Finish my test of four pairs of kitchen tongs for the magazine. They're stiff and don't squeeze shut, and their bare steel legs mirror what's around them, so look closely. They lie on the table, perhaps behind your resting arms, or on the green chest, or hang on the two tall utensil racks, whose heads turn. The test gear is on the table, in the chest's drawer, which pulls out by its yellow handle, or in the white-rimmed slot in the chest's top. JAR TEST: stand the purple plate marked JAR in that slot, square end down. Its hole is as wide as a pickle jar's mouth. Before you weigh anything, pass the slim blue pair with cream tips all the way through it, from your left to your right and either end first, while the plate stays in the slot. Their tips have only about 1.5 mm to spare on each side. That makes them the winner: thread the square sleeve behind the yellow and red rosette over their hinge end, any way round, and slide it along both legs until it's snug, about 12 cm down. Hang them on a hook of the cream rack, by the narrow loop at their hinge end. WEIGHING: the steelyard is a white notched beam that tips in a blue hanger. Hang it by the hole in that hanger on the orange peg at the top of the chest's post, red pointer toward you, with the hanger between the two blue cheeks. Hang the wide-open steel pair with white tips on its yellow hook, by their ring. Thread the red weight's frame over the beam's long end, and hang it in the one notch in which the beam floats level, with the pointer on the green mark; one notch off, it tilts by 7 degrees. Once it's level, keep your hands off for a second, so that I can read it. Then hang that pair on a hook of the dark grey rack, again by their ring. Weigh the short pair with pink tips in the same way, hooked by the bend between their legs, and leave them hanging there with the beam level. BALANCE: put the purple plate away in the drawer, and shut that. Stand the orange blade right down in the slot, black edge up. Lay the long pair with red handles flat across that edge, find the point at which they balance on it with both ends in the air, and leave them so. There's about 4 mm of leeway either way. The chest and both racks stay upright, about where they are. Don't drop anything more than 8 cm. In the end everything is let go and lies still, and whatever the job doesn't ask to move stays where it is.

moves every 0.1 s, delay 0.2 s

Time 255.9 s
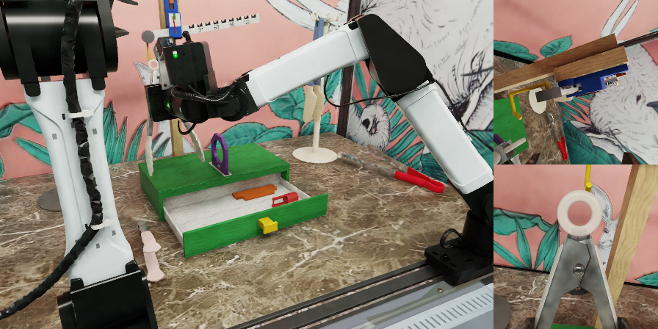C523 R456540439451510586586496550050 L445502439552520583541409496053

R496469504503499510490
R496468502503499510490
R497467500502499510490
R497468499502499510490
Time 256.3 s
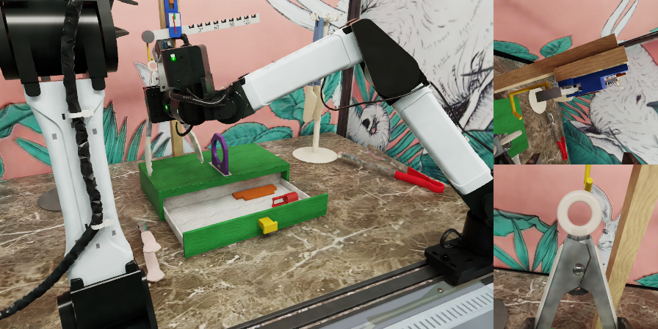C523 R455540441451510587587496549050 L445502439552520583541409496053

R497468499502499509490
R497469499502499509490
R498472499502499508490
R499480499502499506490
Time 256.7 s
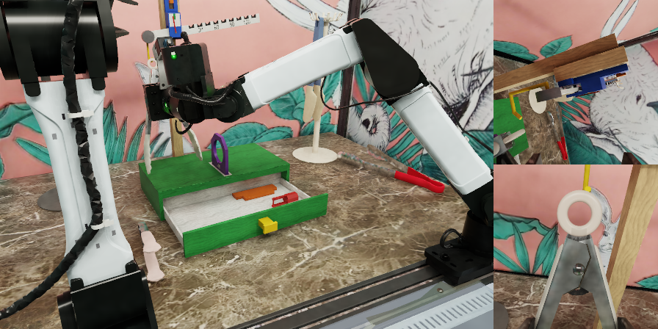C523 R455538441451508587587497549050 L445502439552520583541409496053

R500489499501499503490
R501492499
R501494500
R501495500
